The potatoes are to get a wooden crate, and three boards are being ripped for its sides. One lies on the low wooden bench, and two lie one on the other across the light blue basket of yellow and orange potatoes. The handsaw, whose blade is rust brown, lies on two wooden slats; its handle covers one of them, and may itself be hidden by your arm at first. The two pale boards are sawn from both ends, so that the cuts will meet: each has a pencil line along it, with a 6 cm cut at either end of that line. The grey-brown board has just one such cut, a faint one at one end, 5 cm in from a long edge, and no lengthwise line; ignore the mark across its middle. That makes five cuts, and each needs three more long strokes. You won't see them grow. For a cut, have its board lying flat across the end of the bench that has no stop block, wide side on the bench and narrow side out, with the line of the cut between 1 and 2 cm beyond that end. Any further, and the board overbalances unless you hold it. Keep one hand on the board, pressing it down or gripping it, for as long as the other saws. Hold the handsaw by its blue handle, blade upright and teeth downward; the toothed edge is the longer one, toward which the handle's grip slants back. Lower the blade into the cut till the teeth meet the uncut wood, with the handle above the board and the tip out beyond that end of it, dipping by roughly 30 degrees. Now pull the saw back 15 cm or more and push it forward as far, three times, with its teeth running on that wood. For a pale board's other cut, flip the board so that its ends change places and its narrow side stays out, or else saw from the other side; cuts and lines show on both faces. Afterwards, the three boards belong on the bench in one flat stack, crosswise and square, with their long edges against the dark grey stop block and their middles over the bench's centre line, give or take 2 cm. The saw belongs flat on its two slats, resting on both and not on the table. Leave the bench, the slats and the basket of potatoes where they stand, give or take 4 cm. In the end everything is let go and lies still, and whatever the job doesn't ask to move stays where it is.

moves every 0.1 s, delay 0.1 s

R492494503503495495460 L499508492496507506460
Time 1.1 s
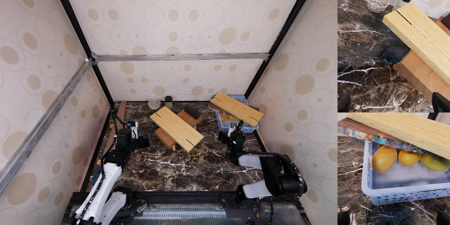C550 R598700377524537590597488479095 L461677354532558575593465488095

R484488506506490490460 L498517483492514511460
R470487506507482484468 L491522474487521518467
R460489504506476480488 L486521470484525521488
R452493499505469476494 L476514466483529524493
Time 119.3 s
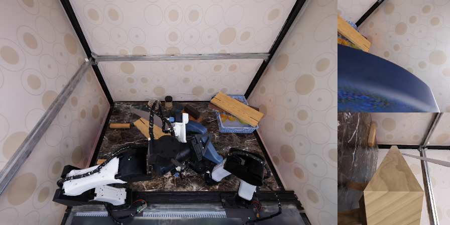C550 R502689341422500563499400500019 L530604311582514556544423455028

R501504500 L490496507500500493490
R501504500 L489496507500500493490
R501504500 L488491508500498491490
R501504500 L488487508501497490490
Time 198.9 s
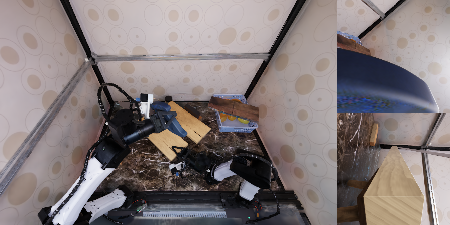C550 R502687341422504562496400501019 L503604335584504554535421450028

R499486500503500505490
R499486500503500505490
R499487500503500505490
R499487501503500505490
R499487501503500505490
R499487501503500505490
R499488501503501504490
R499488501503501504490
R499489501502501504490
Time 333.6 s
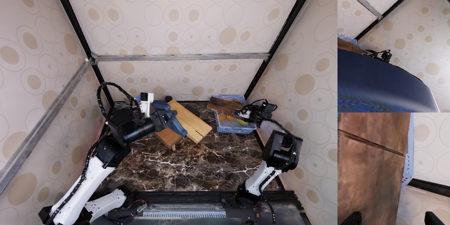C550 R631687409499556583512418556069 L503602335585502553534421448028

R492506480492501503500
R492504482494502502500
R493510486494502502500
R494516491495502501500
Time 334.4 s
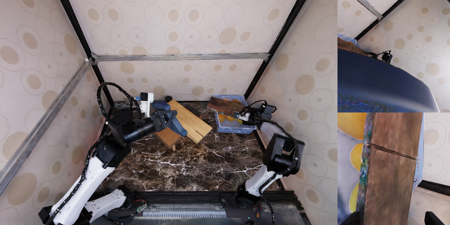C550 R627688404498560580515421560069 L503602335585502553534421448028

R501521501497501500500
R501525500496501501500
R500529499495501501500
R500529499494501502500
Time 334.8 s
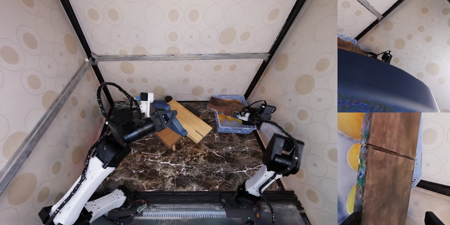C550 R627689405498559580514421559069 L503602335585502553534421448028

R500526499494501501500
R500522499495501501500
R500519499496501501500
R501519499496501501500
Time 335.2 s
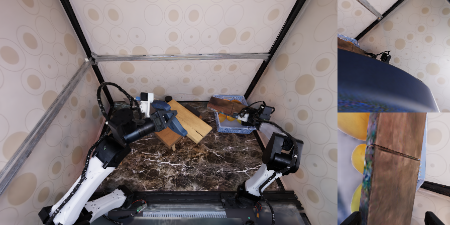C550 R627690405498560580515421560069 L503602335585502553534421448028

R501519499496501501500
R501519498496501501500
R501517498496501501500
R501512498497501500500
R501504500
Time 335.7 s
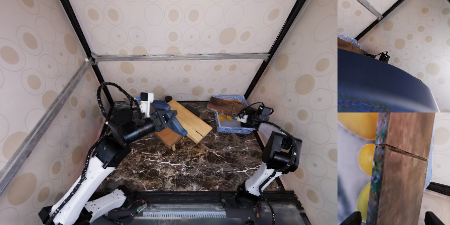C550 R627695404498563578516424563069 L503602335585502553534421448028

hold
hold
hold
R499502504
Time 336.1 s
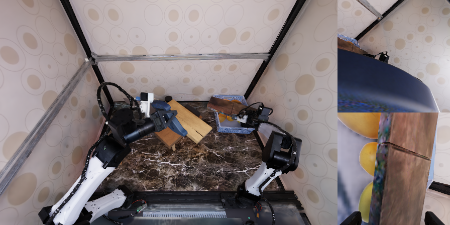C550 R627695404498563577516424563069 L503602335585502553534421448028

R499504509501501500500
R499507513
R499507515
R501503517
R503499520503500499500
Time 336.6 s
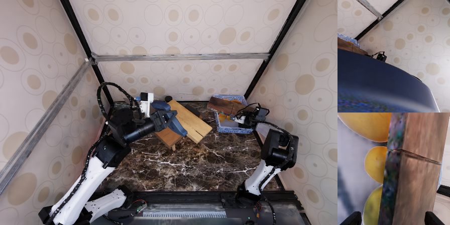C550 R625701407498565576517425564069 L503602335585502553534421448028

R504496522505500499500
R503495523506500499500
R502490521509499498500
R503483521512499498500
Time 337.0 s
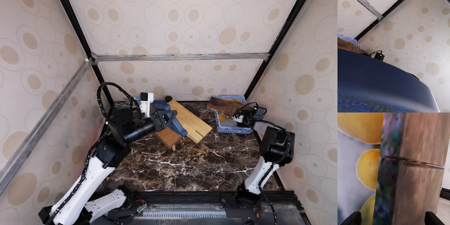C550 R626704411498564577516424563069 L503602335585502553534421448028

R503476518515499498500
R503473515516498498500
R501474510516498498500
R499473506517497498500
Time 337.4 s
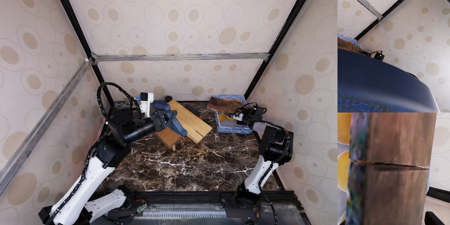C550 R626700415499555584515417554069 L503602335585502553534421448028

R499466506519496498500
R500460505521496498500
R499455504522496497500
R500451502523496497500
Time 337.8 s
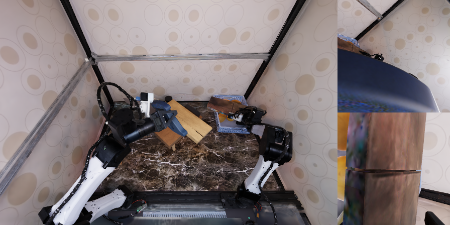C550 R625699416498545589513412545069 L503602335585502553534421448028

R502452499522497497500
R502453497521498497500
R503458497518498497500
R503461498515498497500
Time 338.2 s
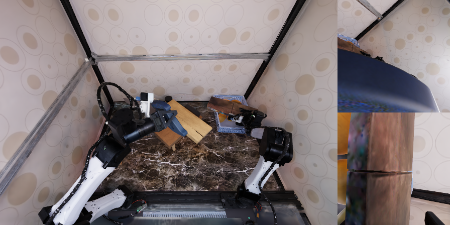C550 R624697414496536593513408536069 L503602335585502553534421448028

R504463500513499497500
R504464500512499497500
R505464501511499497500
R505465501510499497500
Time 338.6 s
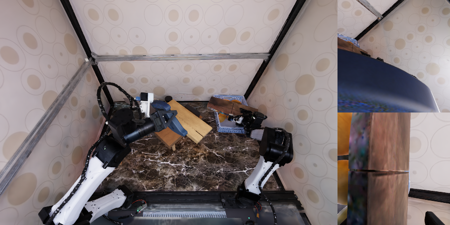C550 R624696414496534594513407534069 L503602335585502553534421448028

R505465501510499497460
R505465501510499497460
R504465502510499497460
R502469503509499497469
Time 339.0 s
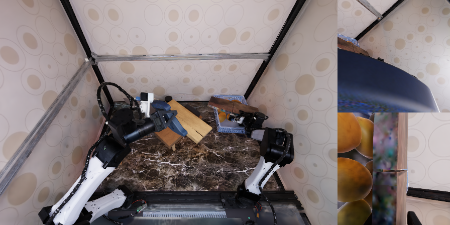C550 R625693413496531595512406531021 L503602335585502553534421448028

R501480503506499498479
R500490503504499499482
R500488504504499498482
R500488504504499498482
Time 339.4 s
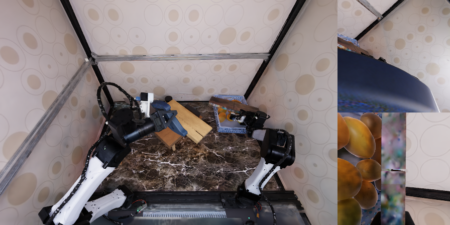C550 R625691413496529596512405530019 L503602335585502553534421448028

R500477505512500495490
R501465505519500493490
R501463503523500491490
R500466501524500491490
R499477499520500492490
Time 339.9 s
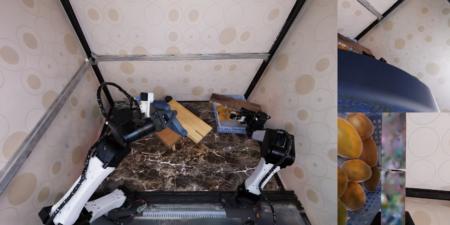C550 R625683414497513599505401513019 L503602335585502553534421448028

R499487499517501494490
R501498499511501496490
R502507500507502498490
R502508500504502499490
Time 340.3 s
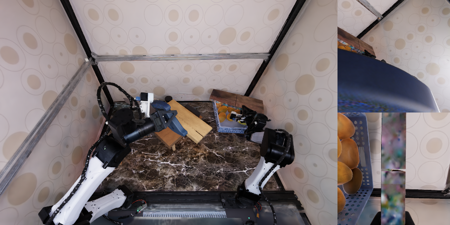C550 R624681413496504600502400504019 L503602335585502553534421448028

R503506500503502499490
R503504501503503500490
R503504501502503500490
R504505501502503500490
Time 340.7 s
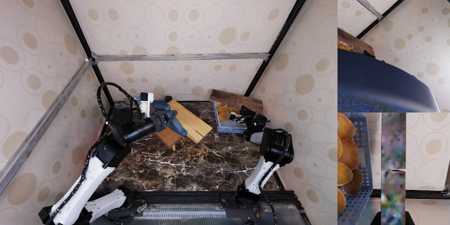C550 R624681413495502600501400503019 L503602335585502553534421448028

R504506501502503500490
R504506501
R503504500
R502500500
